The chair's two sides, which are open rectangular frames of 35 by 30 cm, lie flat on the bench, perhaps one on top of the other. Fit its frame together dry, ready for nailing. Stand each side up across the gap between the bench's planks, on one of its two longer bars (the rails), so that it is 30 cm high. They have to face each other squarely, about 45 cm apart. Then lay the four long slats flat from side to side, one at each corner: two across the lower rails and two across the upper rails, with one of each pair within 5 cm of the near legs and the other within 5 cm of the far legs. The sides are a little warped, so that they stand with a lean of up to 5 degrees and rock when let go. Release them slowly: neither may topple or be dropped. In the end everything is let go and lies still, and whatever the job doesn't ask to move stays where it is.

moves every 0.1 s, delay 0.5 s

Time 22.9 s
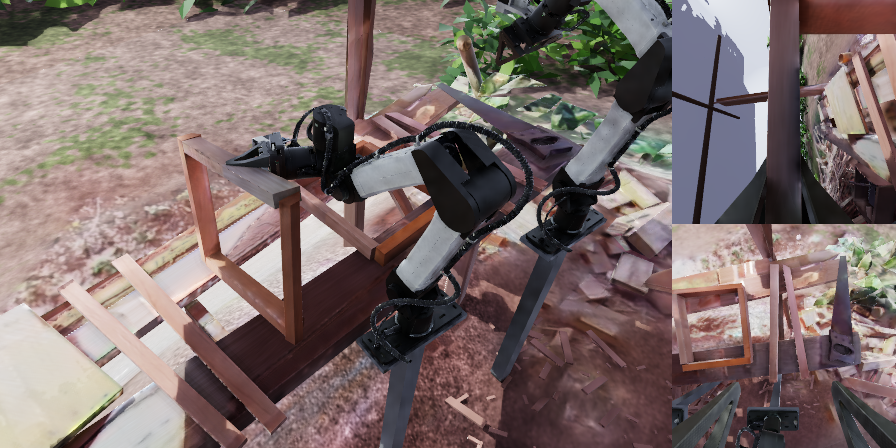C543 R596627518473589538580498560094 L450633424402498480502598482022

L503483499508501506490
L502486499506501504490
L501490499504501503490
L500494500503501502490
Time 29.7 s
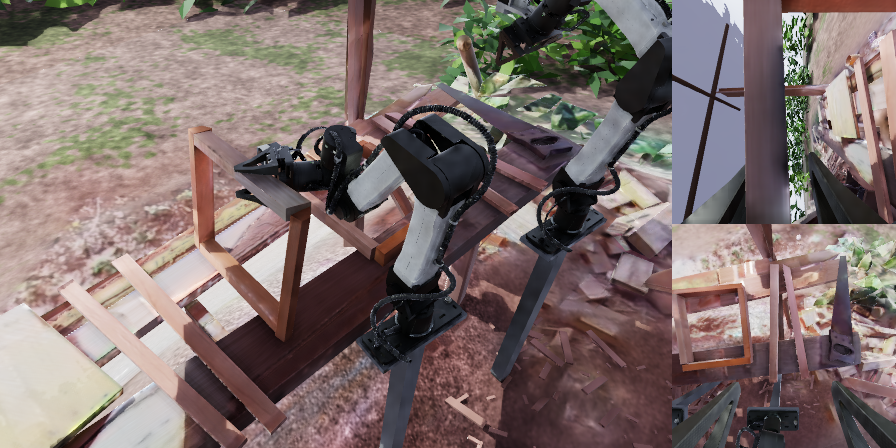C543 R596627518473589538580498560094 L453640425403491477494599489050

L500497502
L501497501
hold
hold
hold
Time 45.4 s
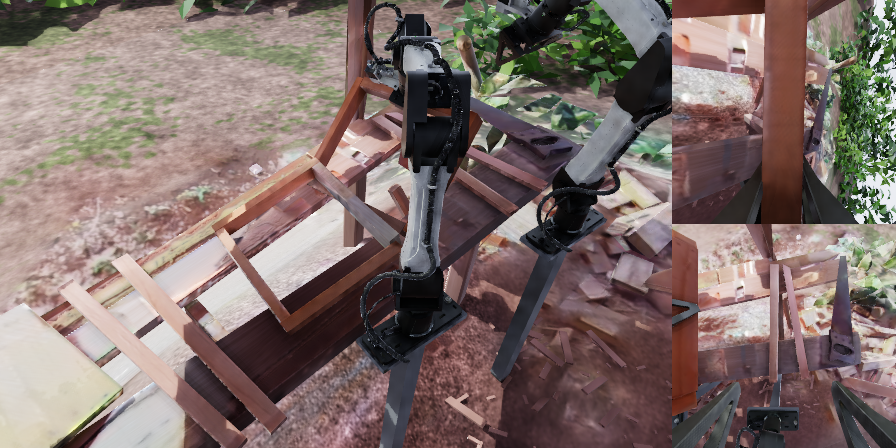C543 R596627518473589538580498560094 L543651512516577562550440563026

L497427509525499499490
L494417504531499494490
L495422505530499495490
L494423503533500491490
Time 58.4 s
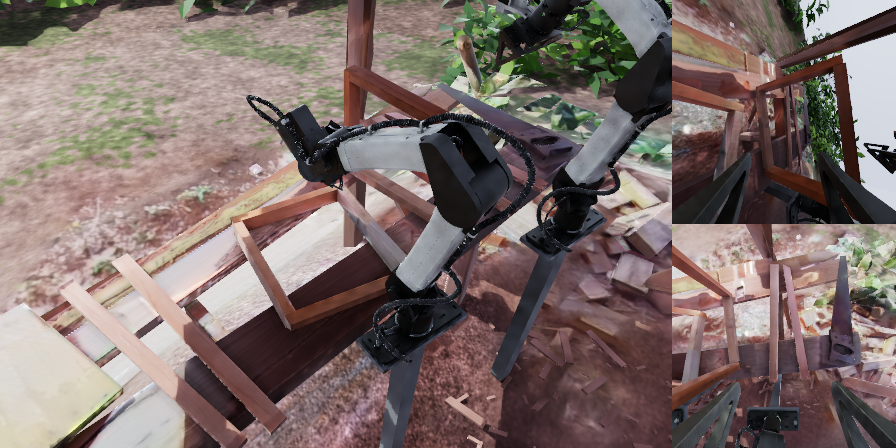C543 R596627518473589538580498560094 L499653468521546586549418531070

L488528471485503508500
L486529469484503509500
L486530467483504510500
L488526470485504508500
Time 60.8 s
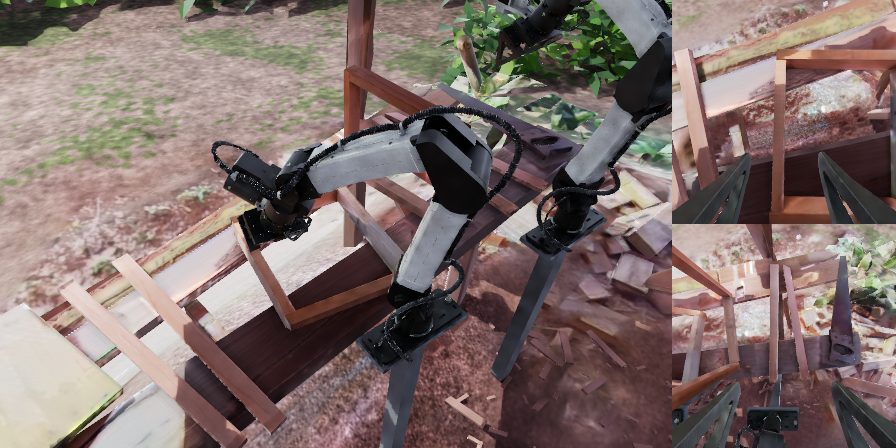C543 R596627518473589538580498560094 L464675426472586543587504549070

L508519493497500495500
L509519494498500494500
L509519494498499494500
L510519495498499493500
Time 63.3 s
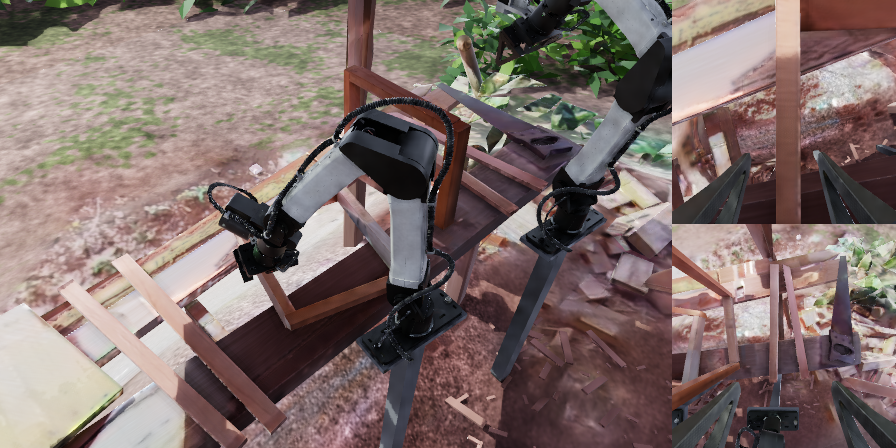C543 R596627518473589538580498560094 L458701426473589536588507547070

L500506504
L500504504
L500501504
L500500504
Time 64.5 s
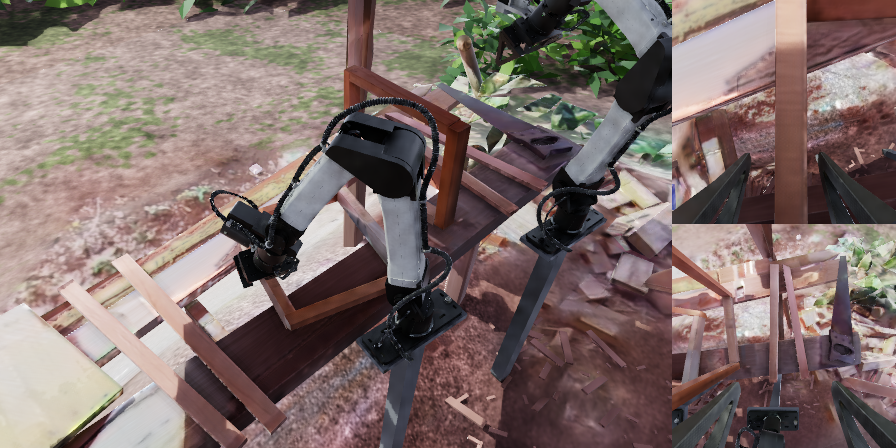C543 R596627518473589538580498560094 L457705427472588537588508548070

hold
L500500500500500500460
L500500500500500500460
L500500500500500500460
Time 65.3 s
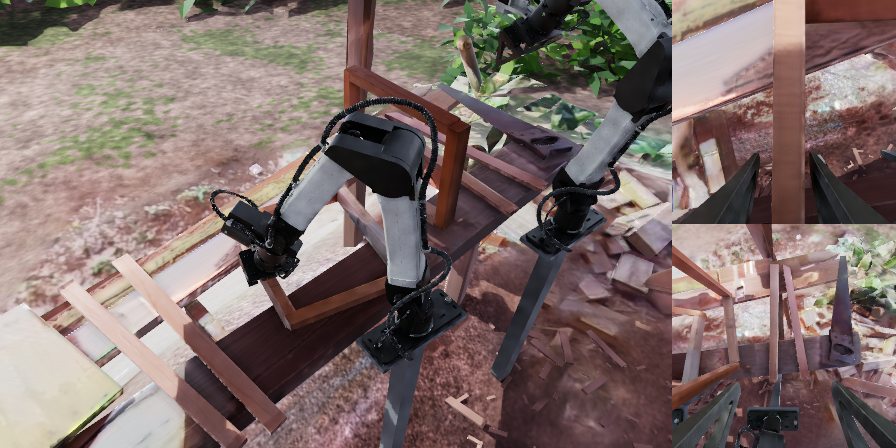C543 R596627518473589538580498560094 L457705427472588537587508548041

hold
hold
hold
hold
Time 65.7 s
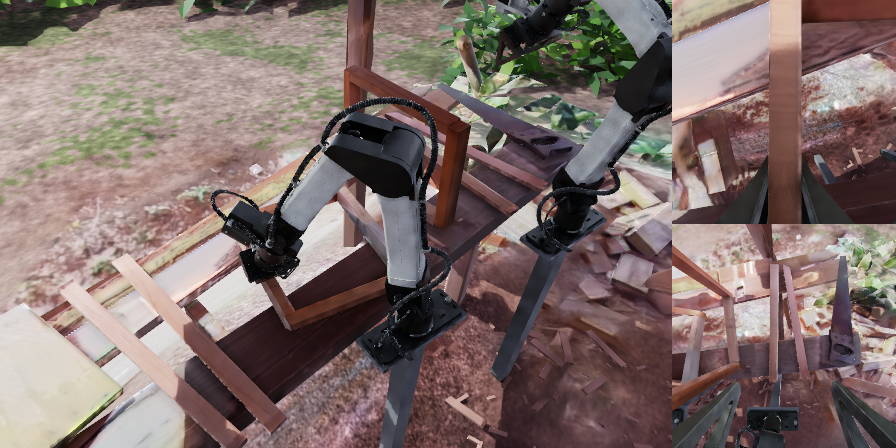C543 R596627518473589538580498560094 L458706428472588538588507548022

L496490497
L493481493
L490462489
L488445487
L485427490502499501490
L484413498505499503490
L491430505507500502490
L491434515505498505490
L488437521502495508490
L487429522498494513490
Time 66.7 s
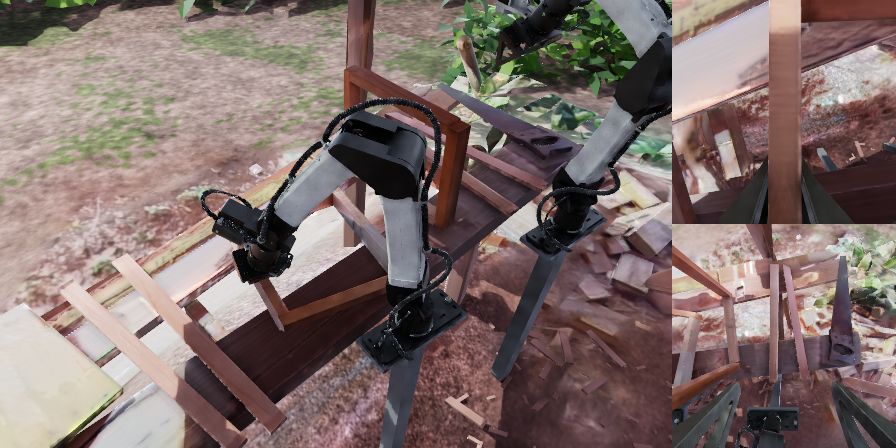C543 R596627518473589538580498560094 L454700422473591532587510548022

L485417524498493519490
L489429515502492517490
L493427507500492519490
L496425503498493521490
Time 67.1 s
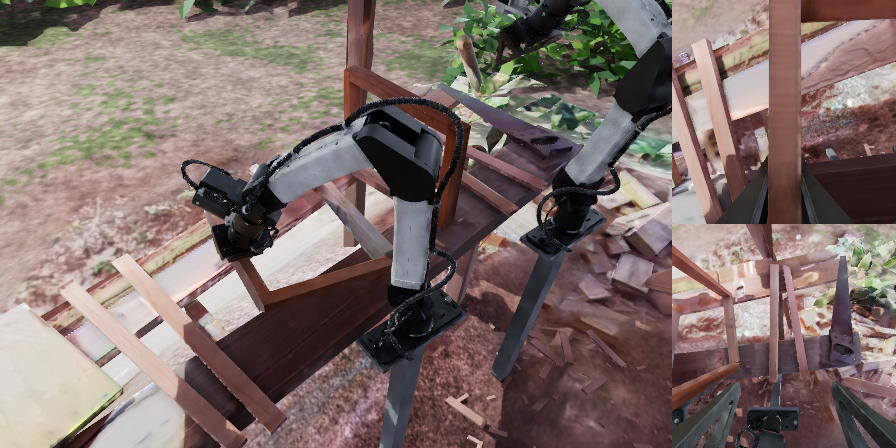C543 R596627518473589538580498560094 L447684421466590528586517548022

L497418501495493526490
L496425505500495523490
L495420503500495525490
L494418501499495528490
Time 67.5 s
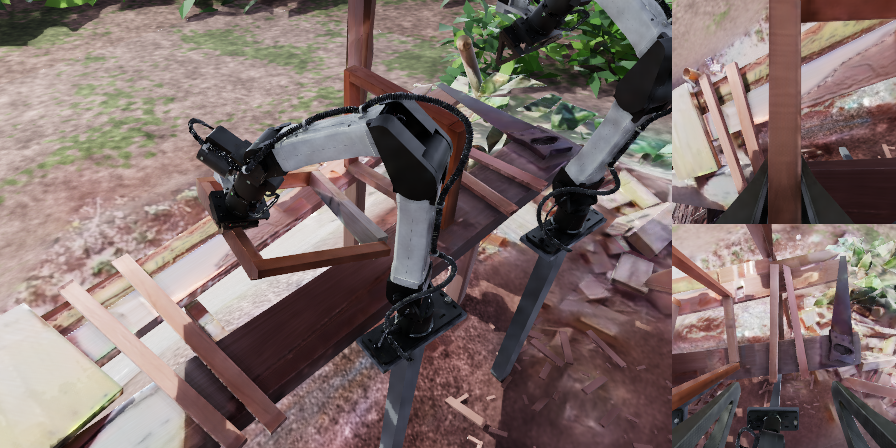C543 R596627518473589538580498560094 L444672427456588519583532546022

L492427499500495525490
L494421500499497528490
L494416499498498530490
L494422499500498528490
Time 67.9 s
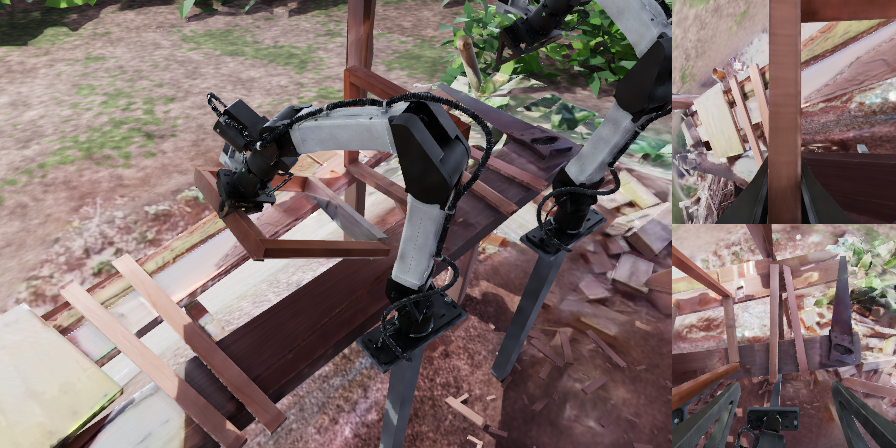C543 R596627518473589538580498560094 L445662427445583507577548542022

L494417498499498531490
L492425499503498527490
L492420498501498531490
L491427499504497528490
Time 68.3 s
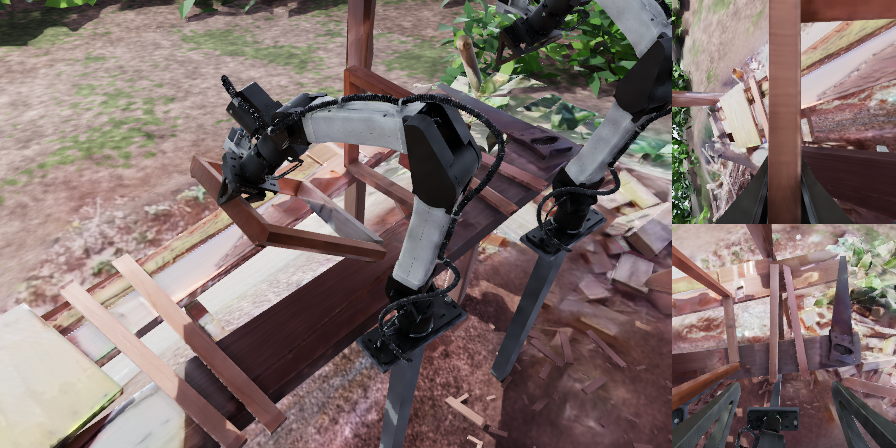C543 R596627518473589538580498560094 L446654427435576499571560537022

L492420499502497533490
L492427498505497529490
L494424497502497533490
L496423495500497536490
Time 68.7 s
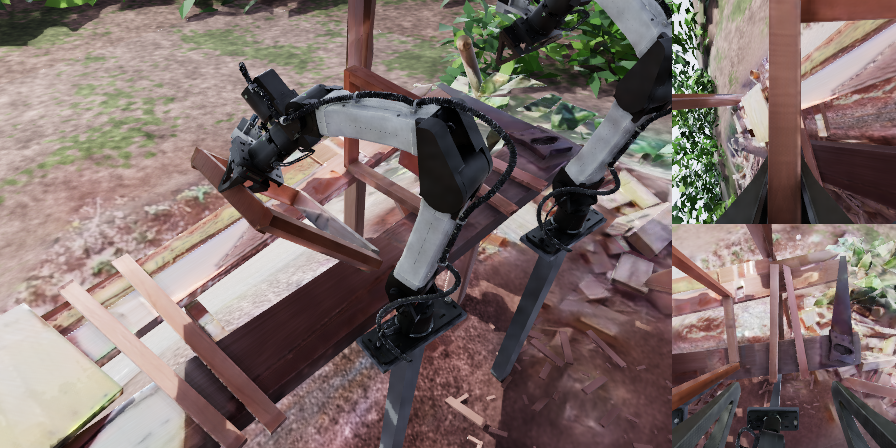C543 R596627518473589538580498560094 L447648427428569493565570528022

L498422494497497539490
L497427493500496534490
L497423491501494536490
L496426491505493532490
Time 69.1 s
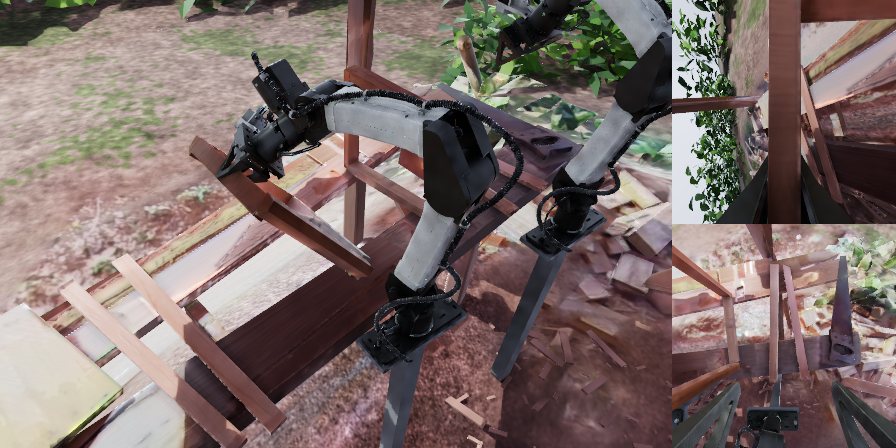C543 R596627518473589538580498560094 L447640427420559491557580520022

L500426491504494535490
L503426490503494537490
L506429489502493538490
L507431488502493538490
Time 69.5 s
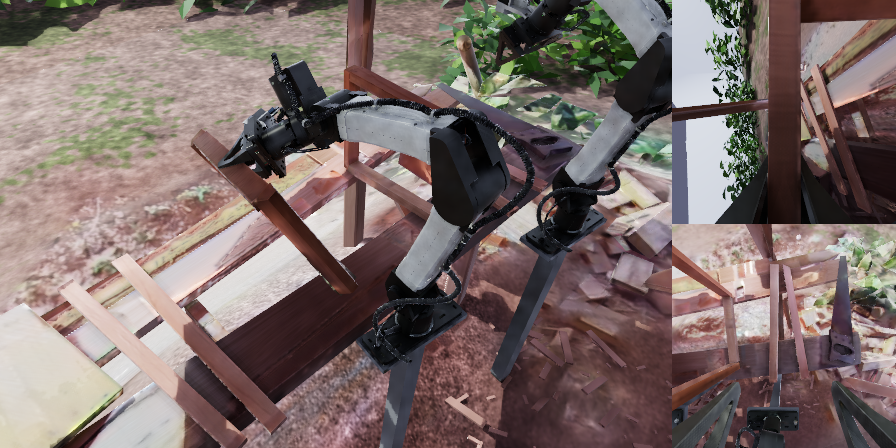C543 R596627518473589538580498560094 L447636428411545489544589506022

L508439486503491536490
L509450484504490533490
L509452482506490527490
L507457483508491522490
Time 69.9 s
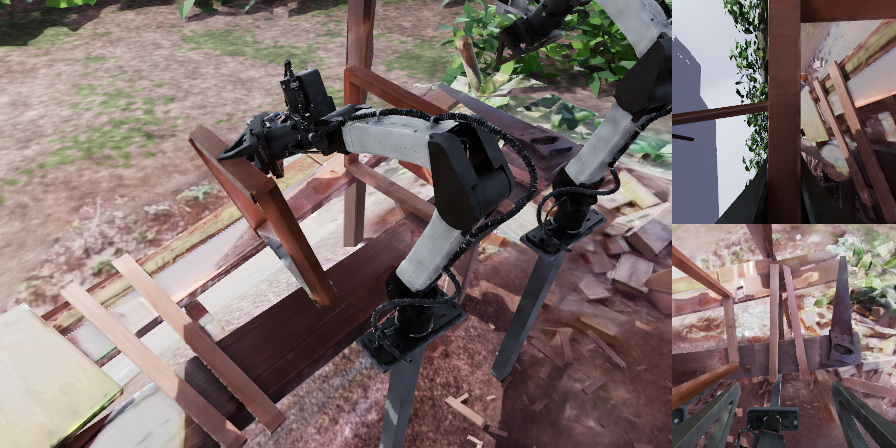C543 R596627518473589538580498560094 L447634430405530489530595495022

L505462484509492518490
L505467486511493516490
L505469487511494515490
L505471489511495514490
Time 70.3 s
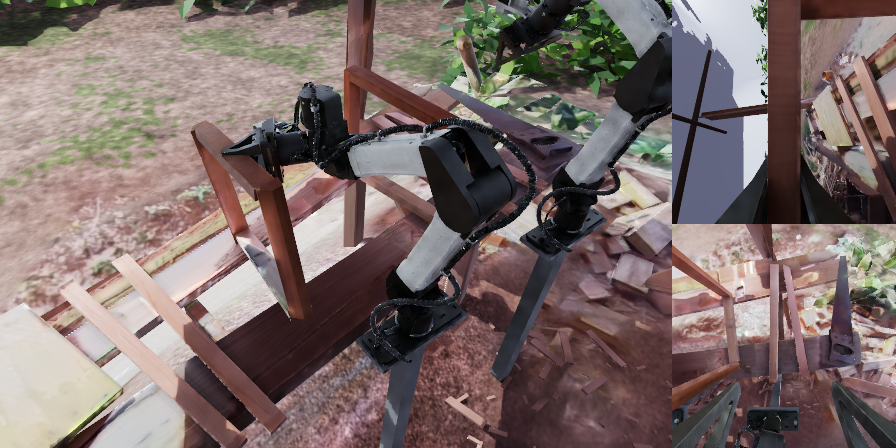C543 R596627518473589538580498560094 L448632431401509490510598486022

L505473489510495513490
L504475490509496512490
L504477491509496511490
L504476492508497510490
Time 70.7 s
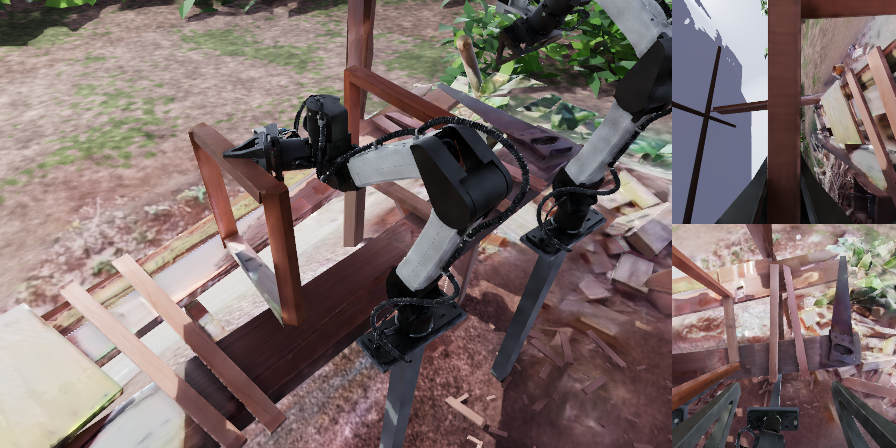C543 R596627518473589538580498560094 L448632430401503487505599484022

L504475493508497510490
L504474493507497509490
L504474493507497509490
L504474493507497509490
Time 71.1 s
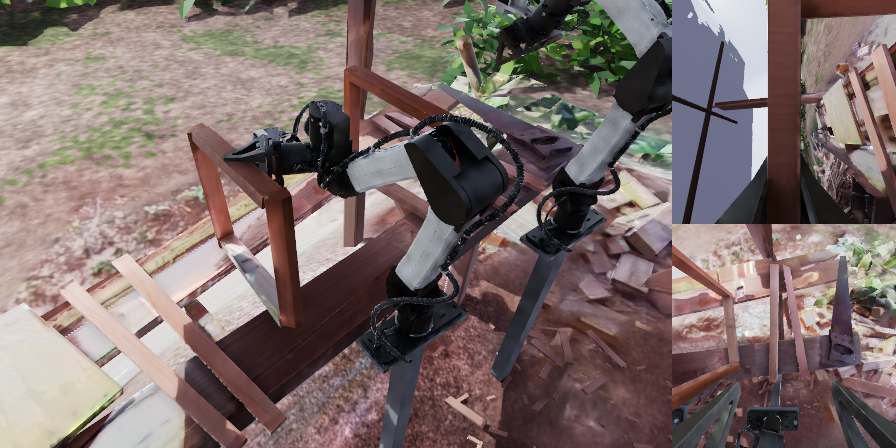C543 R596627518473589538580498560094 L449634429401499485501599486022

L504474493507497509490
L504474493507497509490
L503476494508498508490
L503477496509499508490
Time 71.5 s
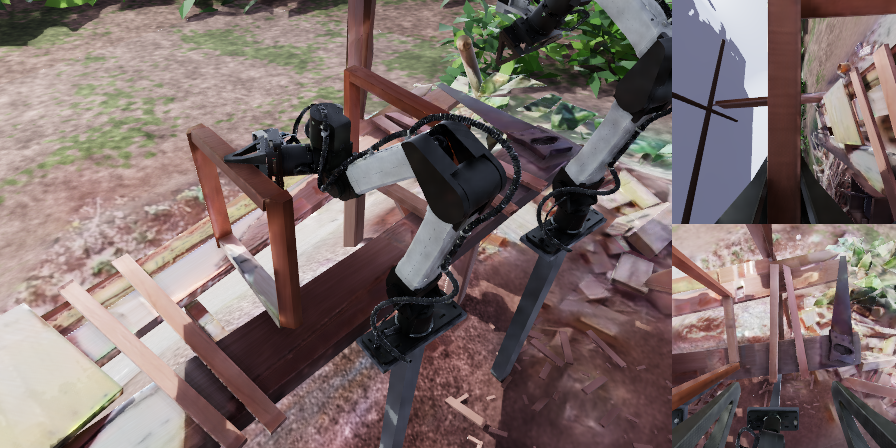C543 R596627518473589538580498560094 L449634429401498484500599487022

L502479498510501508490
L502481499509501507490
L502483500508502506490
L501487500506502505490
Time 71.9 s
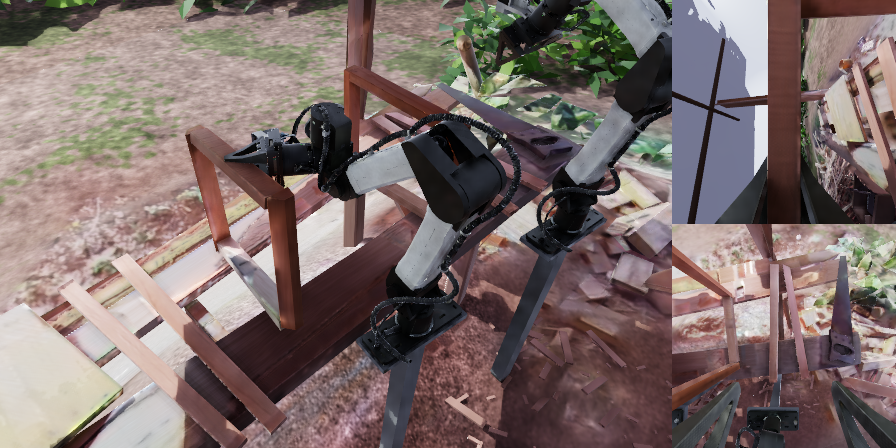C543 R596627518473589538580498560094 L449633428402497482500599484022

L501490501505502503490
L501493501503502502490
L500496502
L499498503
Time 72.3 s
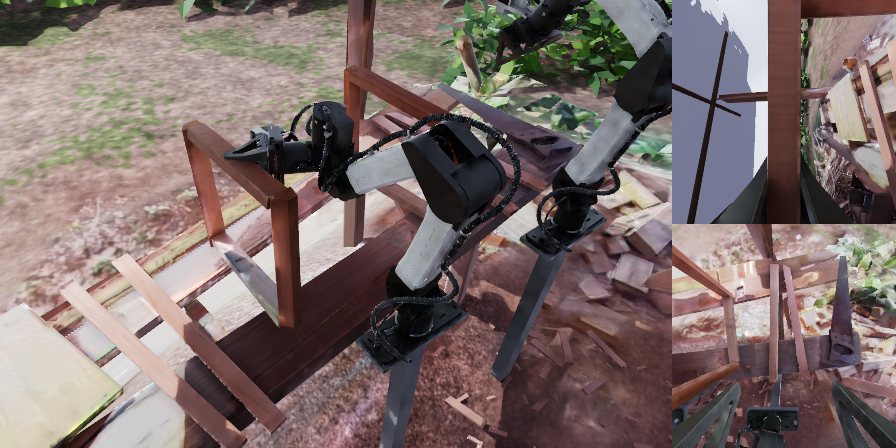C543 R596627518473589538580498560094 L449631427402495480497599487022

L499500503
L499500504
L499500503
L499500503
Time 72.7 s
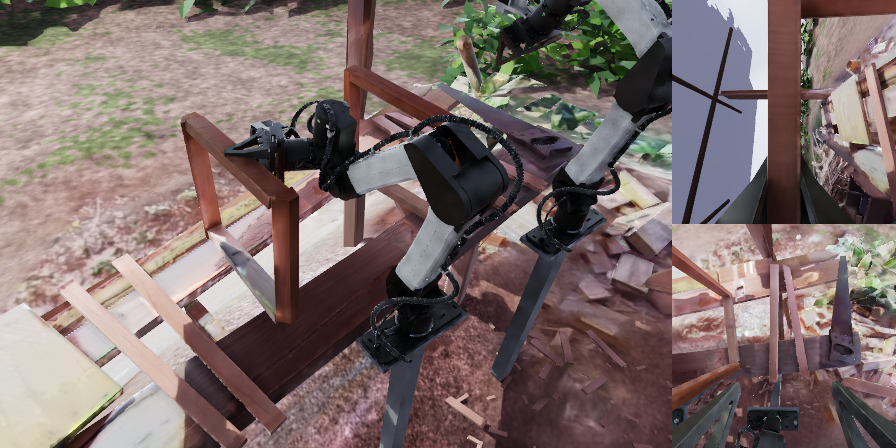C543 R596627518473589538580498560094 L450628426402492480494599491022

L499500502
hold
hold
hold
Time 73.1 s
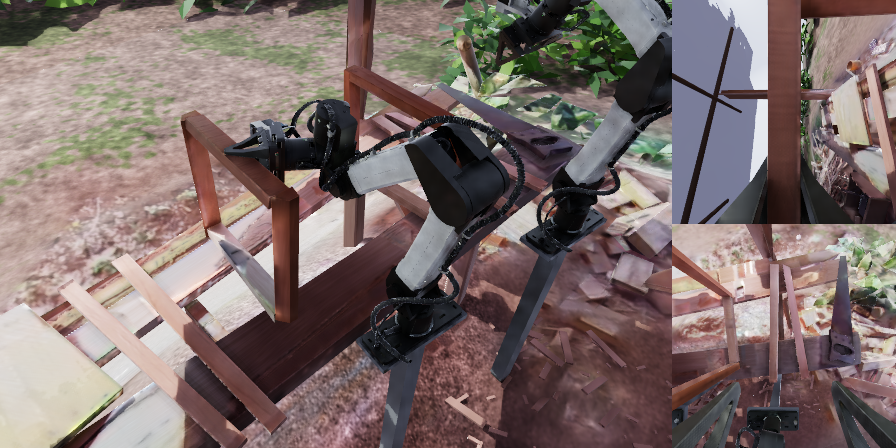C543 R596627518473589538580498560094 L450628426402492480493599492022

hold
L499508501500498500490
L500515502500496501490
L500515502500496501490
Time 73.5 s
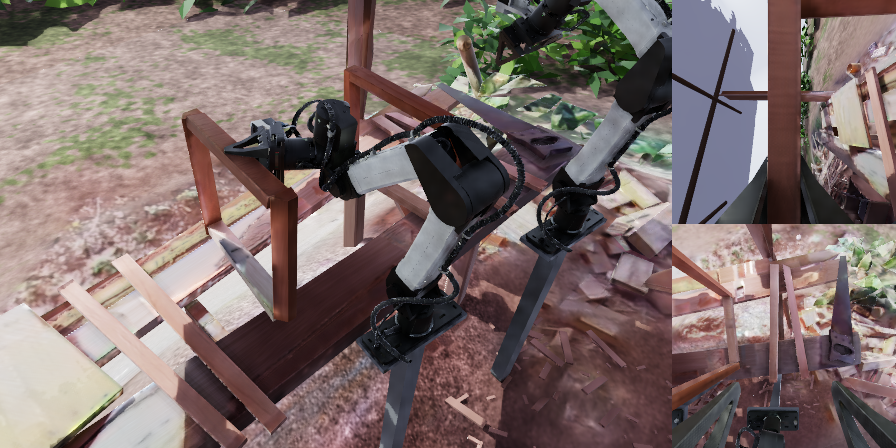C543 R596627518473589538580498560094 L450628427402491482493599492022

L500519501500495501490
L501521498499494501490
L502519495499494501490
L503521494498495500490
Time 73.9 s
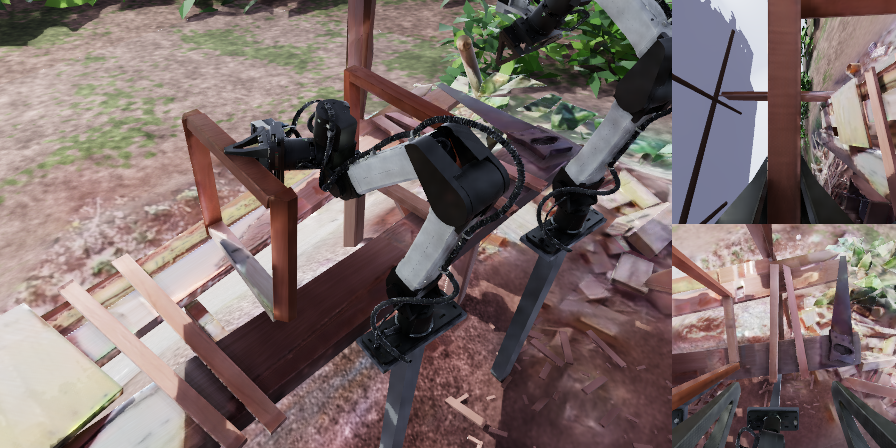C543 R596627518473589538580498560094 L450628427402491482493599492022

L504521492498495499490
L504520492497495498490
L503522493497496498490
L503524494496497498490
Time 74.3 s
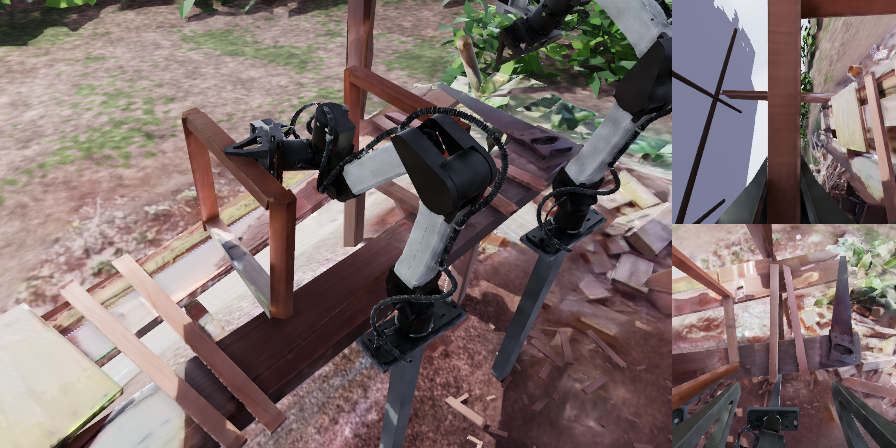C543 R596627518473589538580498560094 L449630429402490481491599494022

L503524495496497497490
L502525495496497497490
L503524495496497497490
L503523495496497497490
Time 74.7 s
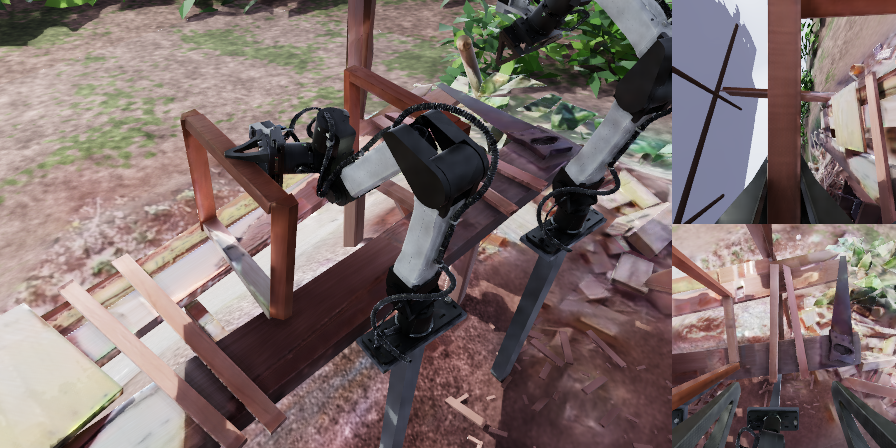C543 R596627518473589538580498560094 L449631429403488479489599496022

L503521495496497497490
L503518495496497497490
L503517495496497498490
L503518495496497497490
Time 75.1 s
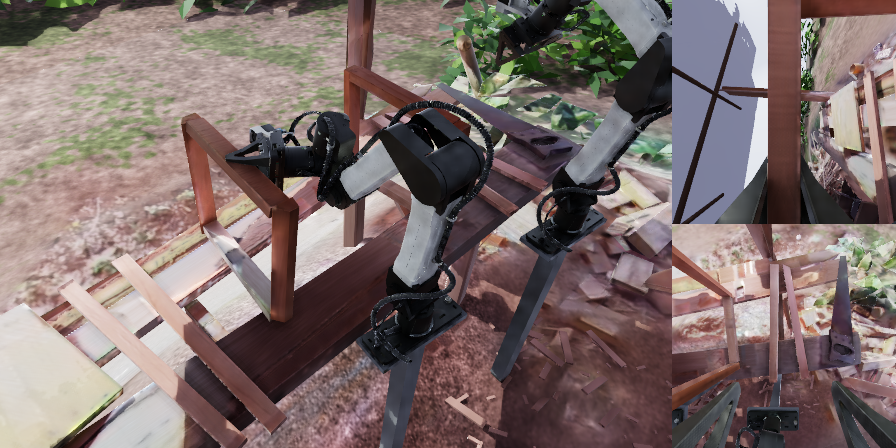C543 R596627518473589538580498560094 L449633429403488479489599496022

L503518495496497497490
L503516495496497497490
L502510496497498498490
L501509496498498498490
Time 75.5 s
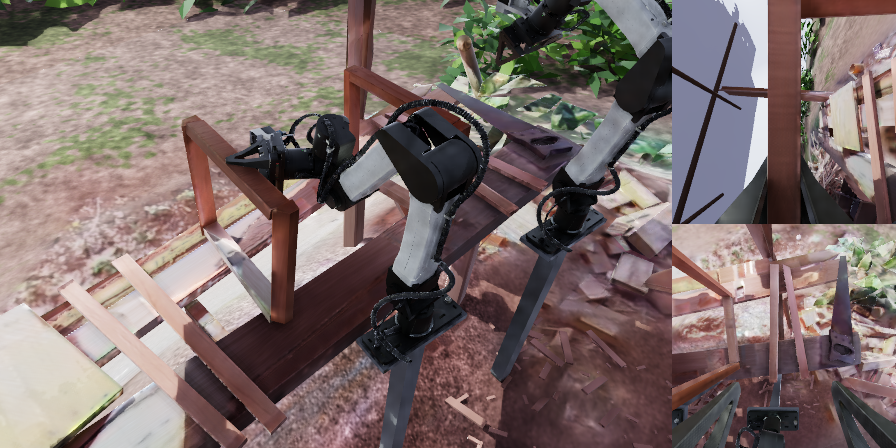C543 R596627518473589538580498560094 L449635429403488479489599496022

L500510497498498497490
L499510498497499497490
L499510498497499497490
L499510498498499497490
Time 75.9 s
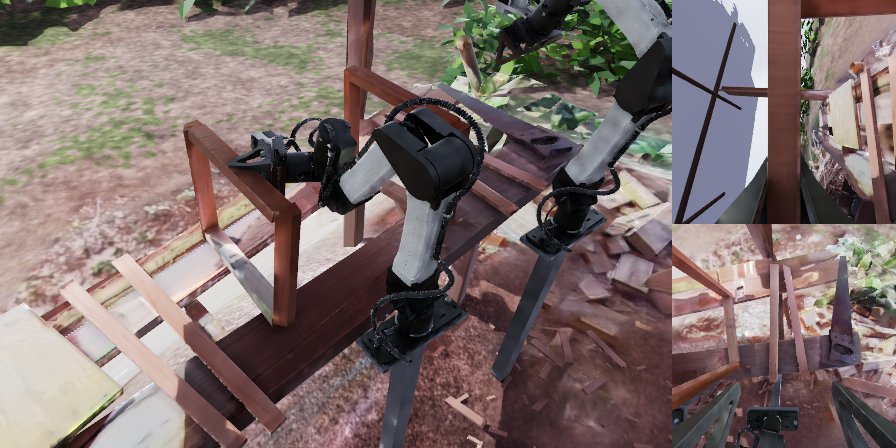C543 R596627518473589538580498560094 L450636429403488478489599494022

L499510498498499497490
L499509499498499497490
L499509499498499497490
L499509499498500497490
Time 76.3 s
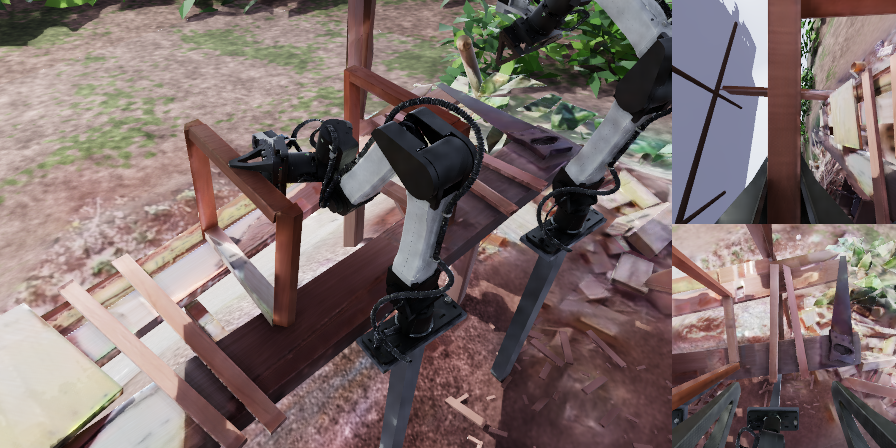C543 R596627518473589538580498560094 L450636429403488478488599495022

L499509499498500497490
L499509499498500497490
L499509499498500497490
L499509499498500497490
L499509499498500497490
L499509499498500497490
L499509499498500497490
L499502499498500497490
L499495499498500497490
L501492496498499497490
L503490492498498497490
L506490487498497498490
L507490485499497500490
L506489487
L503491491
L502494493498497500490
L502495493498497500490
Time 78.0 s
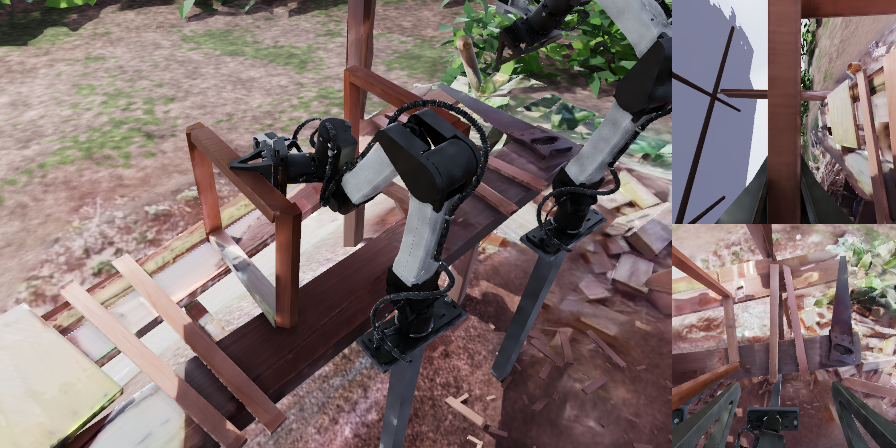C543 R596627518473589538580498560094 L450637429403490480491599493022

L502496493498498500490
L502498493498498500490
L502499493498498500490
L502501493498497500490
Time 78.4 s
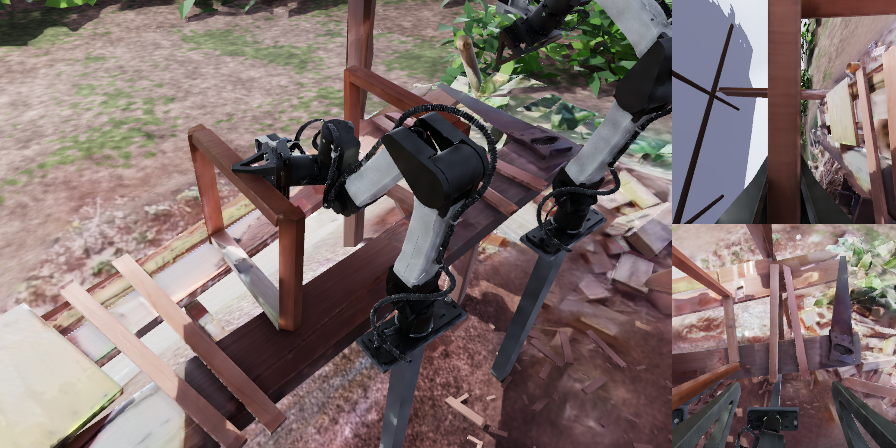C543 R596627518473589538580498560094 L451637427403490479492599494022

L501502493498498500490
L501503494498498499490
L501505495498498499490
L500505495498498499490
L500505495498498499490
L500505495498498498490
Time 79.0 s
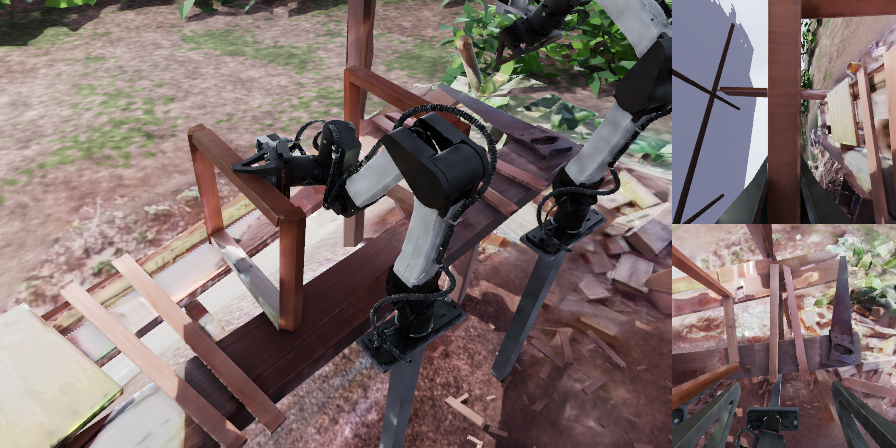C543 R596627518473589538580498560094 L452637427403490479491599495022

L500505496498498498490
L500505496497498498490
L500505496498498498490
L500505496498498498490
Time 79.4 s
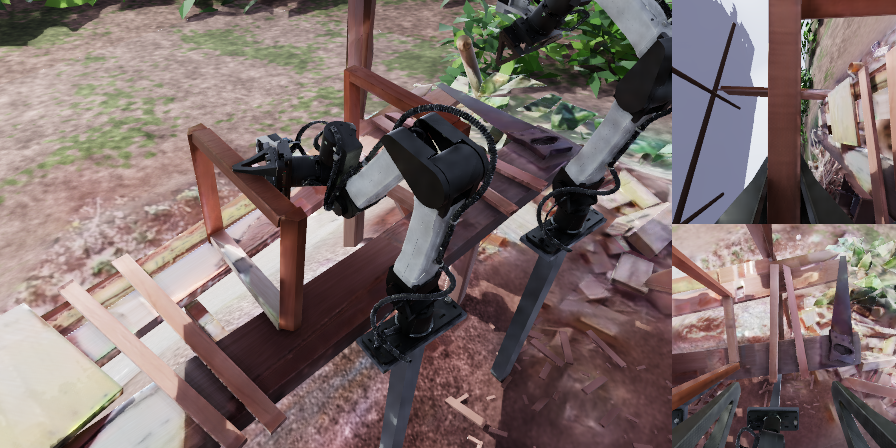C543 R596627518473589538580498560094 L452637426403489479490599495022

L500505496498498498490
L500505496498498498490
L500505496498498498490
L500505496498498498490
L500505496498498498490
L500505496498498498490
L500505496498498498529
L500505496498498498529
L500504496497498498524
L498497502
L498496504
L498496505
L498496505
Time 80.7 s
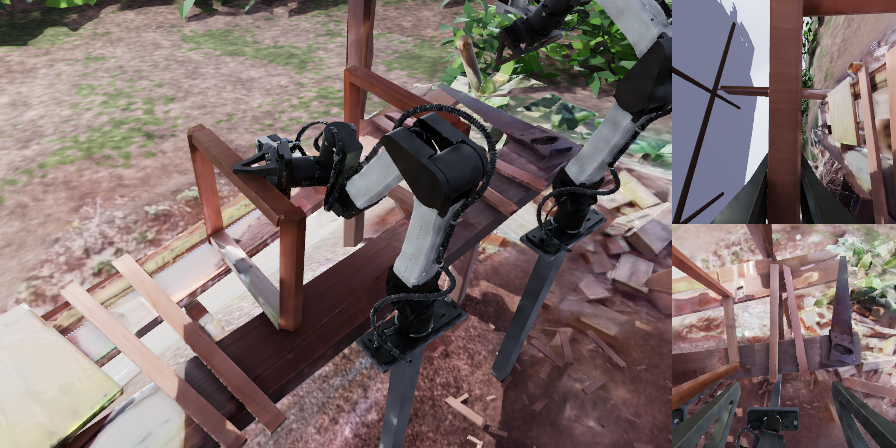C543 R596627518473589538580498560094 L452638425403490478491599494038

L498496504
L498496504
L499496504
L499497503
L500498503
L500498502
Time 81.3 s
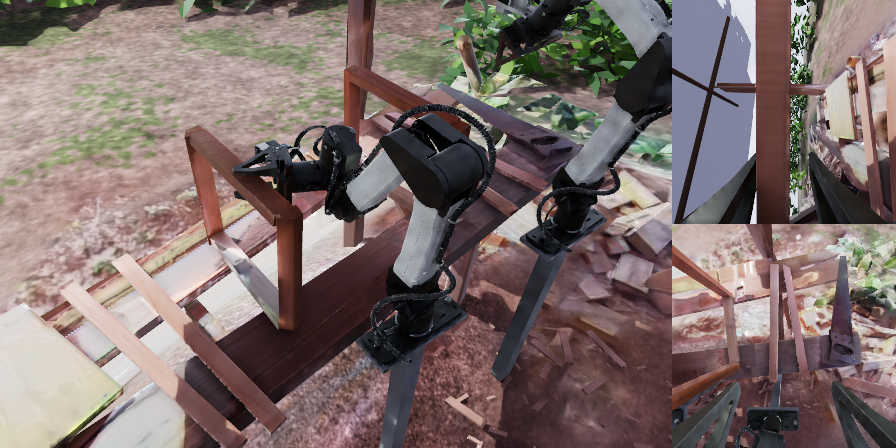C543 R596627518473589538580498560094 L452639424404491475492599494050

L500499502
L500498502
hold
hold
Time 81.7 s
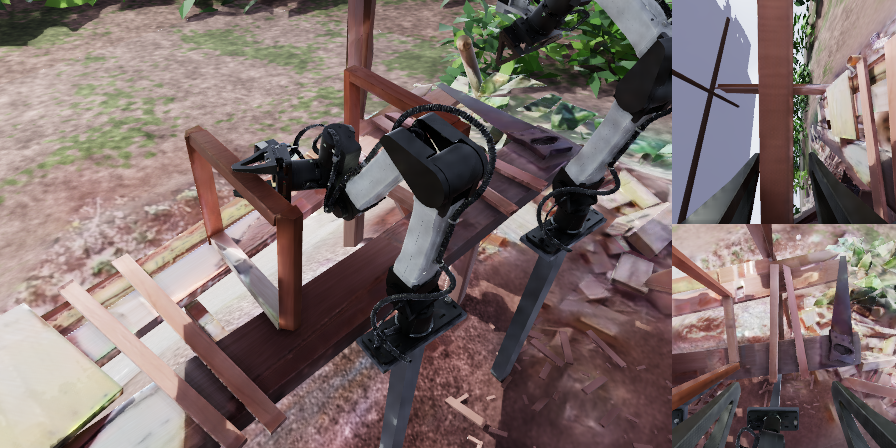C543 R596627518473589538580498560094 L452639424404491475492599492050

hold
hold
L509500508501500501513
L517499516501500501513
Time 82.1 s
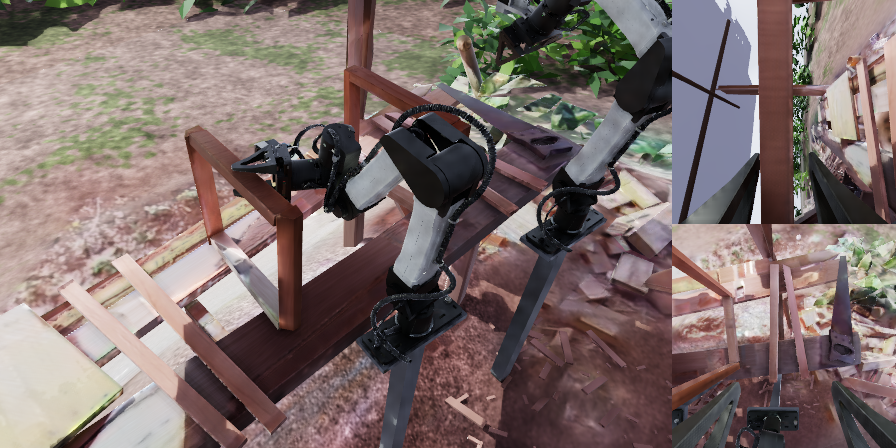C543 R596627518473589538580498560094 L452639425403491476492599492050

L526498525502499500507
L530497525503497500500
L523496514505495500500
L519489508507495499500
L517480507510496497500
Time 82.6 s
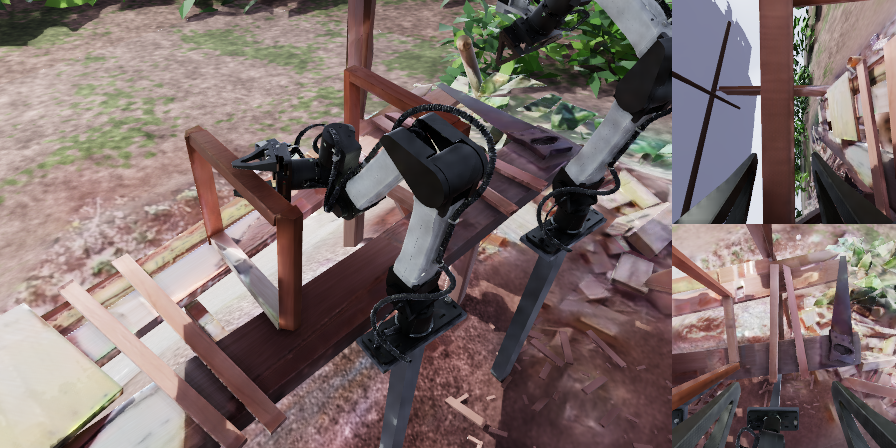C543 R596627518473589538580498560094 L453638426403490478492599491059

L513472506511498496500
L510469504511500496500
L502474496509499495500
L497482494507500493500
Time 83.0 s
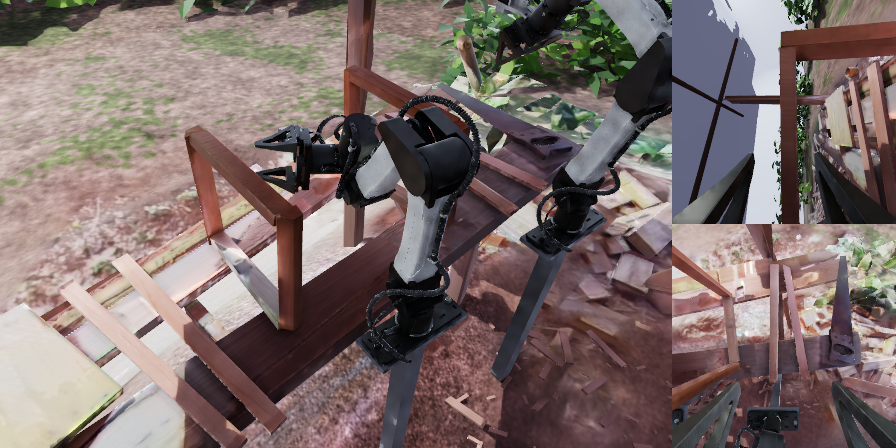C543 R596627518473589538580498560094 L460638438402490484491599491062

L492486491505501492500
L488485487506502492500
L482485482508503490500
L478487480509505489500
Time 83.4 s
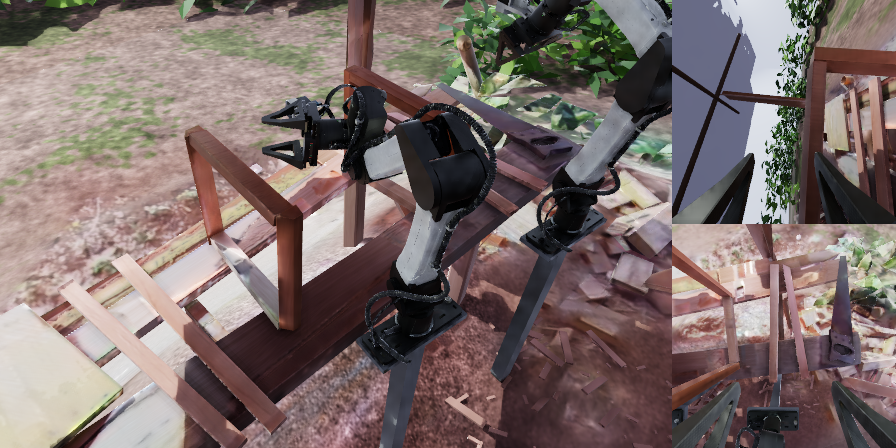C543 R596627518473589538580498560094 L464625442401492485492600503062

L475492476511506486500
L474498474512507484500
L478503478512507484500
L479509478513507483500
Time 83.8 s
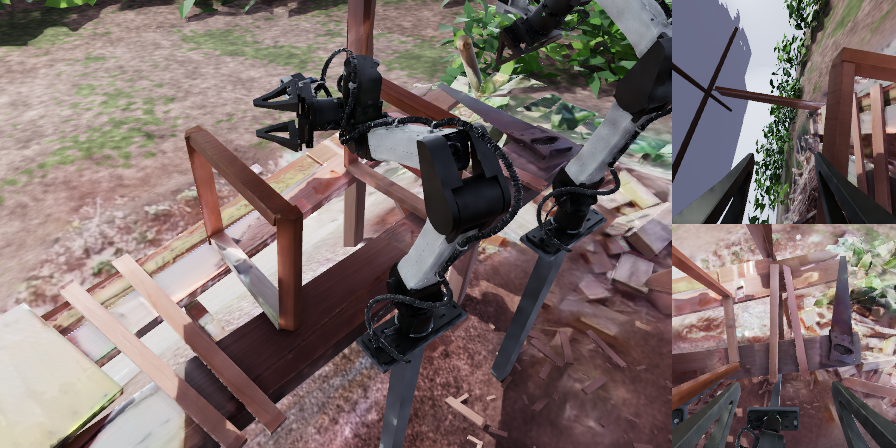C543 R596627518473589538580498560094 L462615439401498485496599512062

L479512477515507482500
L482511479514506484500
L481513480516506483500
L479519482517507482500
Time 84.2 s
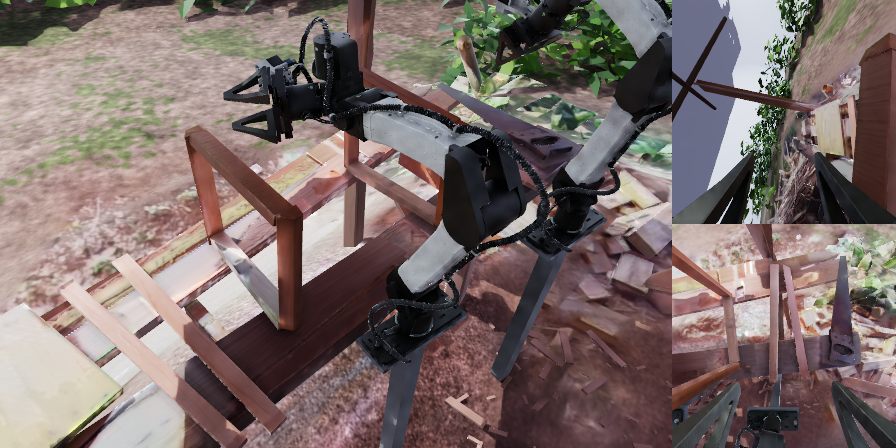C543 R596627518473589538580498560094 L452608430401509488506597522062

L480520484515505484500
L480525485515506483500
L480528486516506483500
L481524486516505485500
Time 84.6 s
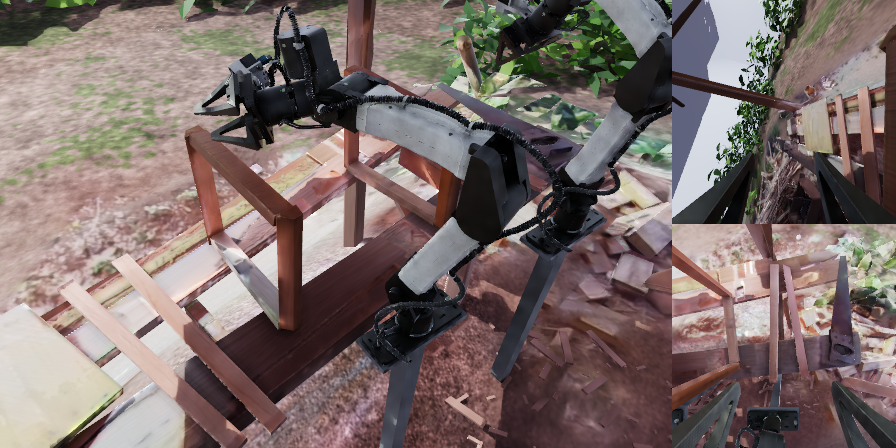C543 R596627518473589538580498560094 L445607420403524493521592533062

L482527486516504486500
L483529488517505486500
L483528486517504487500
L483532486517504487500
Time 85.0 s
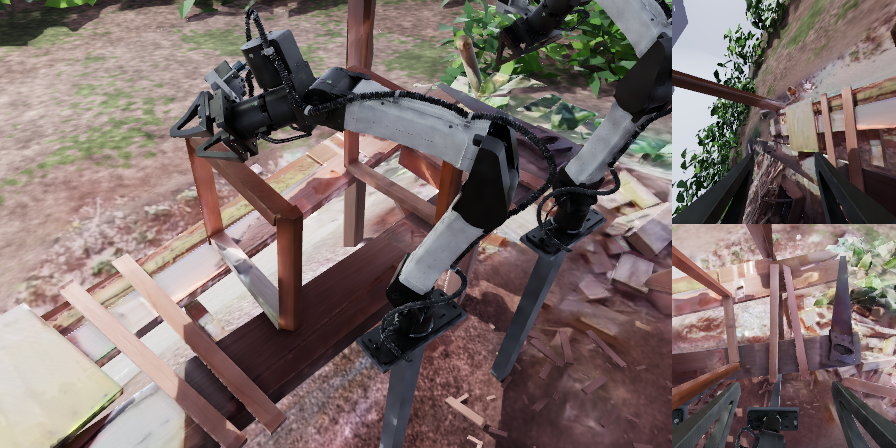C543 R596627518473589538580498560094 L438612412408539500536583544062

L485535489517504488500
L485538489517504488500
L490529494513503491500
L492534496513503491500
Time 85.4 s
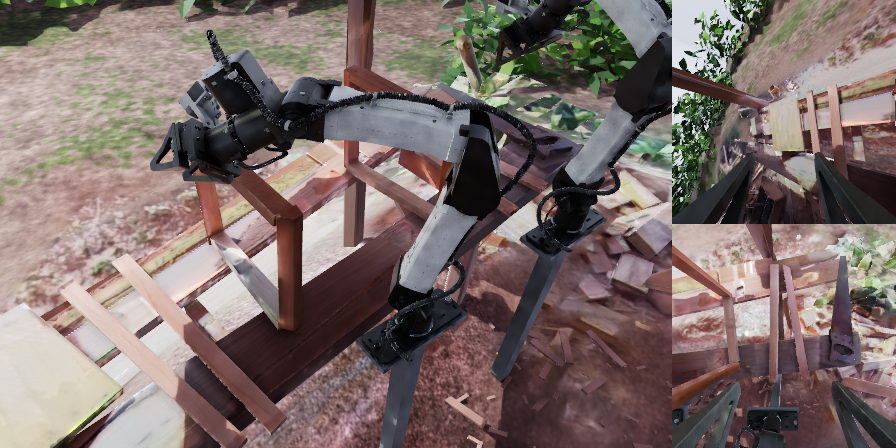C543 R596627518473589538580498560094 L432620404415552508548570553062

L494539496513503491500
L493549491515502489500
L492544492512500491500
L493543495512501492500
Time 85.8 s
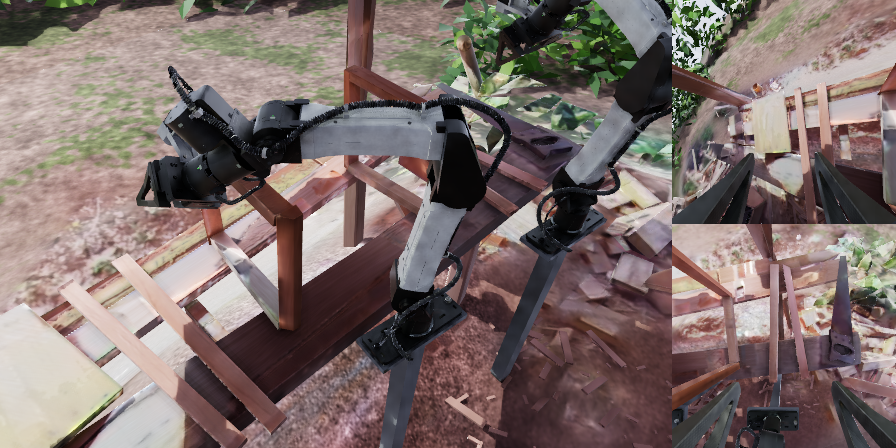C543 R596627518473589538580498560094 L428629397422560517557556560062

L494541497513501494500
L495547495514501493500
L495542495512500494500
L497542498511500494500
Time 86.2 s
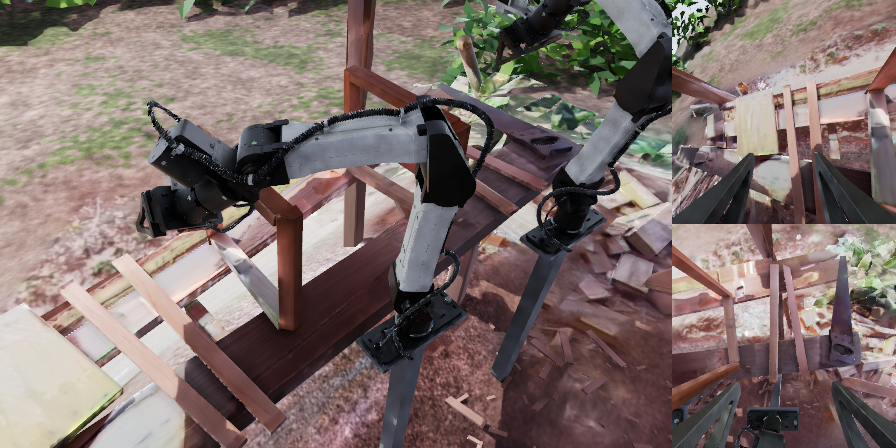C543 R596627518473589538580498560094 L426639394429565526563543564062

L497542499512500495500
L498548497513500494500
L499542497511500494500
L501542498511500494500
